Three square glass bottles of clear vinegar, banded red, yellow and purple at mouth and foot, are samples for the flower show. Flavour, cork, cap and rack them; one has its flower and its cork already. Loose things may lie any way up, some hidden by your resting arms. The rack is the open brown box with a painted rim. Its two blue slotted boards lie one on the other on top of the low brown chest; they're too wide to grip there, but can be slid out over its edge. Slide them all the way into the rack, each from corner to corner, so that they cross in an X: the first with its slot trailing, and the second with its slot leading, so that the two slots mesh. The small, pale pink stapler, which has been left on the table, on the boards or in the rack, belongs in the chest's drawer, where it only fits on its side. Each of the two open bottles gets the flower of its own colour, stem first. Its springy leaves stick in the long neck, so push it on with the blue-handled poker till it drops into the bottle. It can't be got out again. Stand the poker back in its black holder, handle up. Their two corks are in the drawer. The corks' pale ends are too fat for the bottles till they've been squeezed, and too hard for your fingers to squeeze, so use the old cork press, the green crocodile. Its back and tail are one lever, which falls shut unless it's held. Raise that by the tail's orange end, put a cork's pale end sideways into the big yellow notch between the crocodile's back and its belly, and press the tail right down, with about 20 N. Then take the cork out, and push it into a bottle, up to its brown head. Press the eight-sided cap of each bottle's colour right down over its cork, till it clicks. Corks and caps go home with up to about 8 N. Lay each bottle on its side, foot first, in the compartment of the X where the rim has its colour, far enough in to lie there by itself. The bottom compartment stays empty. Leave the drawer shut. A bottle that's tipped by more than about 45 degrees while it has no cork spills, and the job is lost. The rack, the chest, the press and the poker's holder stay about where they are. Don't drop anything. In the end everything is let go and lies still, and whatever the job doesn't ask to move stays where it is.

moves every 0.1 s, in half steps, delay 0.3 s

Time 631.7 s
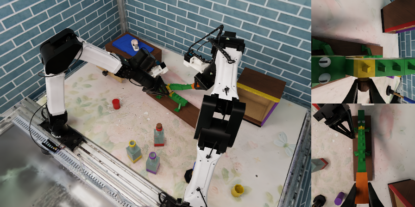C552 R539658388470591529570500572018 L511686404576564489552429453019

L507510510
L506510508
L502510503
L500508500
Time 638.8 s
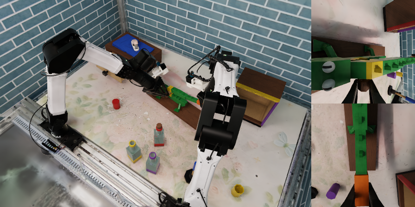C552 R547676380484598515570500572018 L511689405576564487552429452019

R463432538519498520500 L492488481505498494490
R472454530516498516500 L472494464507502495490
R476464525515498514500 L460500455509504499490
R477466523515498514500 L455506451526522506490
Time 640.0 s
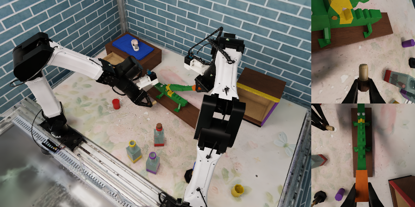C552 R540660386473593525570501572018 L491686388564576492537460416019

L456472445596570532490
R500504500 L470462450596570532490
R502506499 L485448452597572529490
R502506499 L497438451596572528490
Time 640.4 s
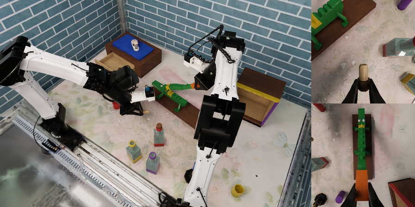C552 R539658387470591528570501572018 L483682373553585504502504400019

R500506500 L501442450597574529490
R502506499 L506452449598574534490
R502506499 L508456450600574537490
R502506499 L515456448600574537490
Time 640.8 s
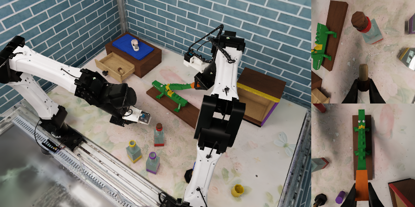C552 R539658387470591528570501572018 L480674360547586521461542418019

R502506499 L521452446600576537490
R502506499 L529452445603576537490
R502506499 L534454444604576539490
R500506500 L544456441607578537490
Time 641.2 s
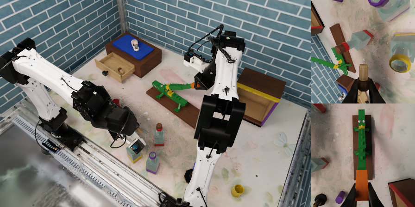C552 R539658387470591528570501572018 L481668348546580538427558465019

R502506499 L549460441607578537490
R502506499 L555466439605576531490
R502506499 L561472437603574527490
R500504500 L556484448590564519490
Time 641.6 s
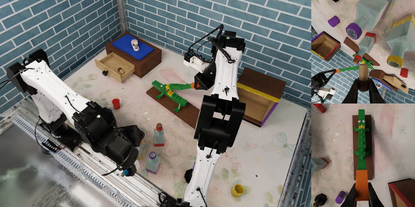C552 R539658387470591528570501572018 L487663334552567553415544529019

R500504500 L552492456575556513490
R502504499 L538498471552538505490
R502504499 L523508481537526501490
R502504499 L511520487524514500490
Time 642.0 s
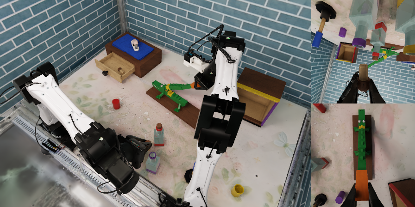C552 R539658387470591528570501572018 L492662327562554557426516565019

R502504499 L503530490516506498490
R502504499 L501520492512504496490
R502504499 L503512490511502495490
R502504499 L505506489511502495490
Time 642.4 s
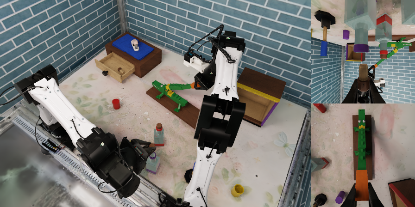C552 R539658387470591528569501572018 L495665326567549556435503576019

R502504499 L505502489510502493490
R502504499 L505502489511502495490
L505502489511502495490
L503504490509502496490
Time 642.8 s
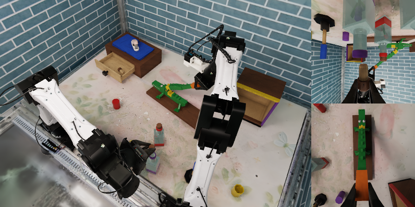C552 R539658387470591528569501572018 L495666326567549556435502576019

L504506495506500498490
hold
hold
hold
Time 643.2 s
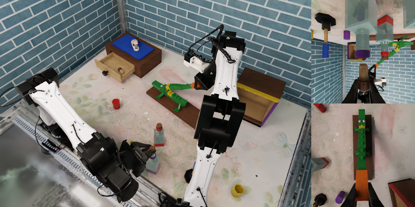C552 R539658387470591528569501572018 L495666325569545557436501577019

hold
hold
L502502499
L502506496
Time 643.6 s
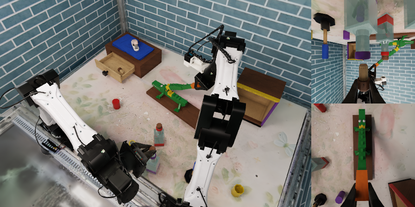C552 R539658387469591528569501572018 L495667325569544558436500577019

L500510497
L500512497
L500508497
L499506498
L500506500
L498506501
L498508501
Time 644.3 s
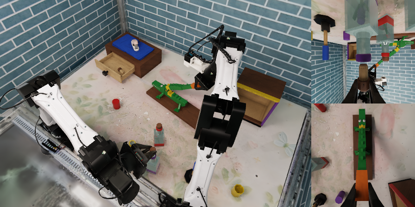C552 R539658387469591528569501572018 L495668325569544558436500577019

L498508501
L498508501
L497506502
L498504501
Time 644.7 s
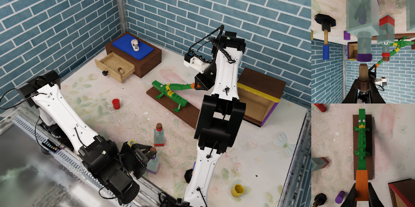C552 R539658387469591528569501572018 L496668325569544557436501577019

hold
hold
hold
L500504497
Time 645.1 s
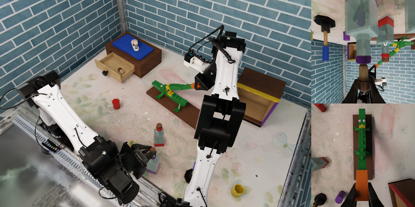C552 R539658387469591528569501572018 L495668325569544558436500577019

L500508497
L500510497
L499512498
L500510500
L499506498
hold
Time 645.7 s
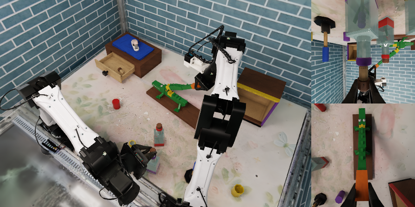C552 R539658387470591528569501572018 L495669325569544558435500576019

hold
hold
L498516494496502505490
L496532491494504509490
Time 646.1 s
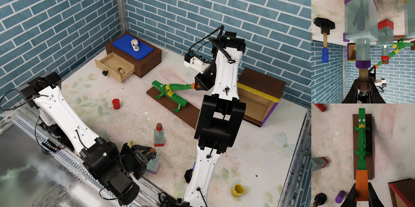C552 R539658387470591527569501572018 L495670325568544558435500576019

L493546490492504513490
L490556490492504516490
L487566489492506520490
L483578490493506525490
L479578491493506527490
L474586491492506533490
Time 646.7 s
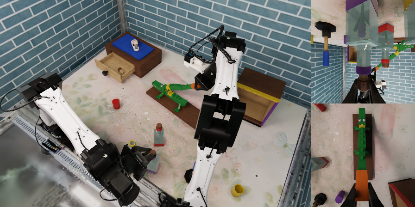C552 R539658387470591527569501572018 L495673325568546557436501577019

L470592492494506536490
L468600493493506539490
L467600494493506539490
L467600494492506540490
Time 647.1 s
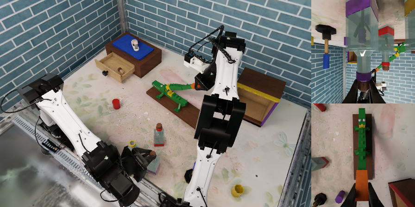C552 R539658387470591527569501572018 L495675325569545557436501577019

L468600493492506540490
L468600493490506541490
L474580499494504533490
L481560501497504524490
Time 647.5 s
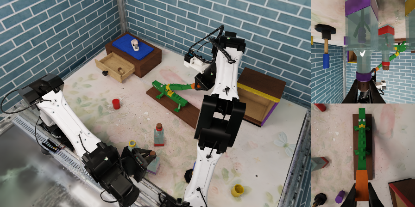C552 R539658387470591527569501572018 L495675325569544558436501577019

L488534504500502514490
L496510505503500505490
L499504506501500504490
L501500504500500503490
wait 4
L498500501500500503516
L500500500500500503516
L500500500500500503512
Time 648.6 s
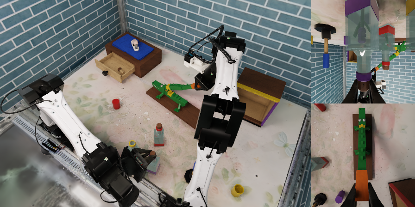C552 R539658387470591527569501572018 L495675325569543558436501577019

hold
hold
hold
L493490500501500502500
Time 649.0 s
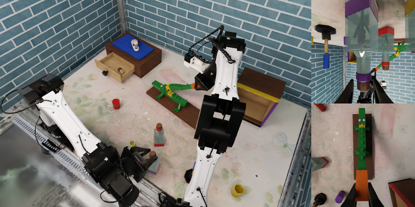C552 R539658387470591527569501572018 L495675325569544558436501577034

L483480500502498503500
L475466496
L469450490498496501500
L455452492487490502500
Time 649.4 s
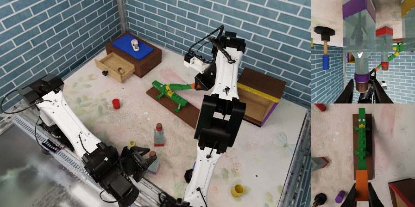C552 R539658387470591527569501572018 L494675325568545558436498577034

L444454498477482502500
L425460526455462502500
L410460549436444504500
L405460567422434504500
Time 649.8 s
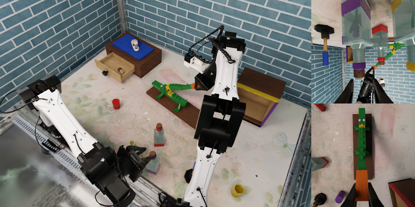C552 R539658387470591527569501572018 L491671324565547559434498575034

L411462575415432504500
L420472584416432506500
L419488587418436509500
L422504587422442514500
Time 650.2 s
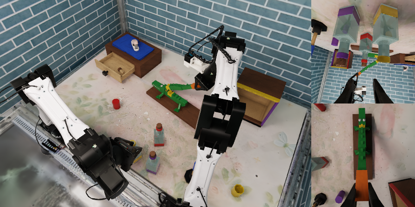C552 R539658387470591527569501572018 L480665331548568555416519550034

L425508585422446514500
L433506585422452514505
L437504584422458511505
L442506588424464507500
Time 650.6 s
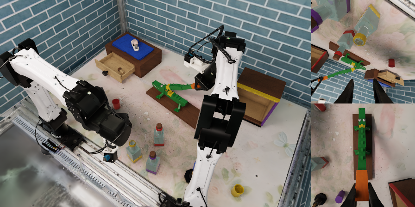C552 R539658387470591527569501572018 L471661347531586540405528514034

L445508588427468505500
L450510595434472503500
L458510599438476500500
L461514611447480498500
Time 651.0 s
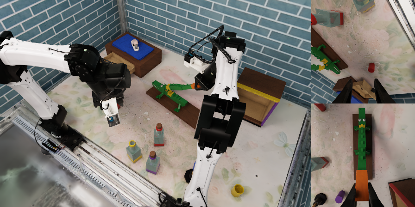C552 R539658387470591527569501572018 L461661369518597515407522471038

L469514622454484498500
L477512637467492494505
L480514647475496493505
L481518649485504493500
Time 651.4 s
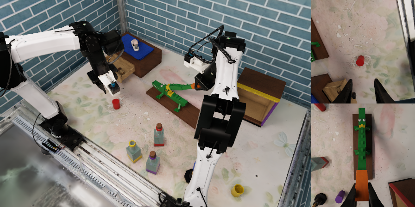C552 R539658387470591527569501572018 L452664392513599492418506443038

L483522649491508494500
L491526646494510495500
L496530643494508495500
L503534628495506496500
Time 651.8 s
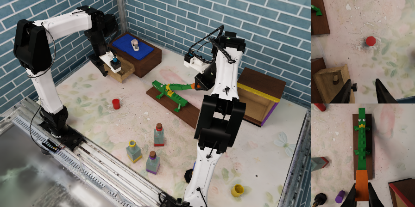C552 R539658387470591527569501572018 L447669424514597482426499433042

L508538612495504496500
L518536580497504495500
L526536560498504497500
L521534519495504496500
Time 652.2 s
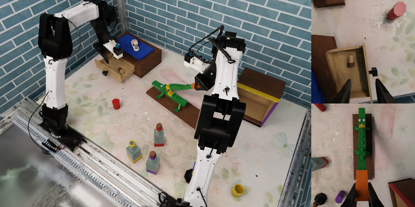C552 R539658387470591527569501572018 L447675451516597483426500433042

L517532493493504497500
L510522480492504499500
L510512486495504496500
L511502492
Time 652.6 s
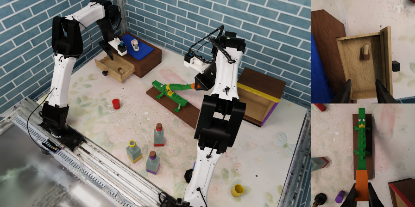C552 R539658387470591527569501572018 L449680459516597484426501433042

L511502492
L512502489
L511502487
L509500489
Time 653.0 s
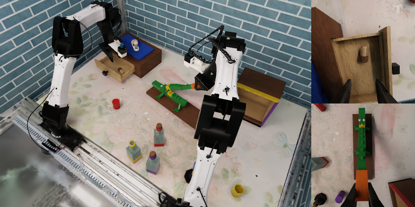C552 R539658387470591527569501572018 L449682458516597482426500433042

L510496493
L508492497
L504492499
L502492499
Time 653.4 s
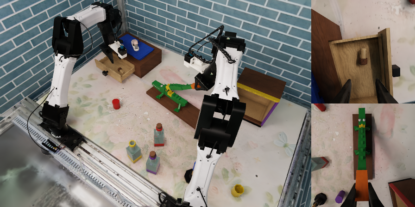C552 R539658387470591527569501572018 L449684457516597481425499434042

L500494500
L500494500
L500494500
L500494500
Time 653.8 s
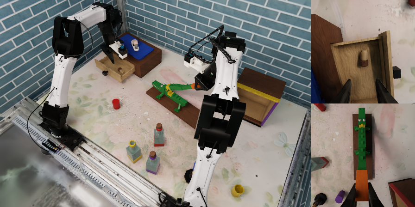C552 R539658387470591527569501572018 L450683457517596480425500434042

L500494500
L500494500
L498494501
L498494501
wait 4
L505516504503502500500
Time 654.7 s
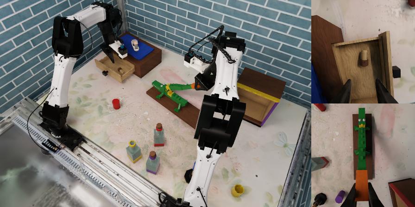C552 R539658387470591527569501572018 L450683457517597481425500434042

L510534507507506500500
L511550502506506501500
L512560496503506500500
L509550499
L506536501
L505530504
L505526504
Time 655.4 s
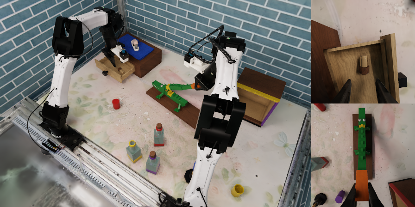C552 R539658387470591527569501572018 L452690455517596479423500436042

L504528499501502502500
L504528495
L502524496
L499522496
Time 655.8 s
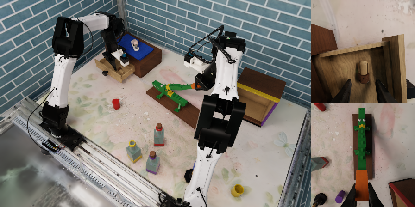C552 R539658387470591527569501572018 L452693454517597480423501437042

L497516500
L498514501
L497512500
L498508501
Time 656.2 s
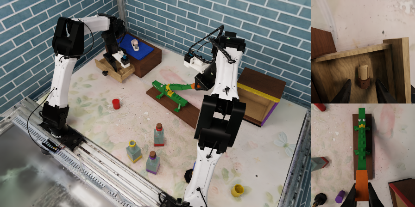C552 R539658387470591527569501572018 L453695454517597480422501437042

L497508500
L497508500
L499506498
L499506498
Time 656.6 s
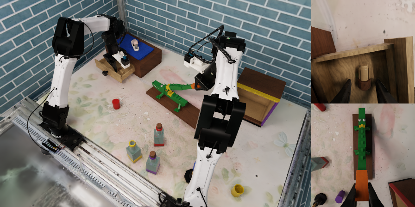C552 R539658387470591527569501572018 L453695454517597481422501437042

L499506498
L499506498
L499506498
L499506498
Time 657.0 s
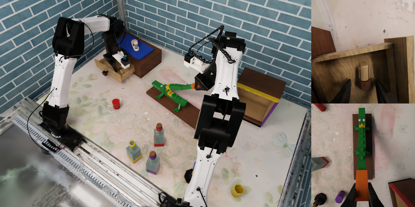C552 R539658387470591527569501572018 L453696454516597481422501437042

L499506498
L499506498
L499506498
L499508498498500501488
L500510497498500501488
L500510497498500501493
L502506499
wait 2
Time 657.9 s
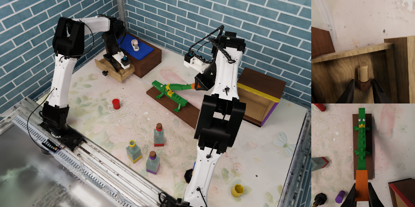C552 R539658387470591527569501572018 L452696454516597480422500437031

hold
L501502502500498500478
L501500502500498500478
L501500502500500500489
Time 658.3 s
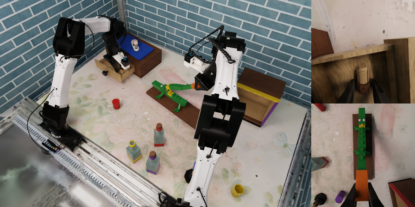C552 R539658387470591527569501572018 L452697454516597480422500437031

L501500502500500500491
L500500500500500500491
L501500502500500500491
L497484495498500501490
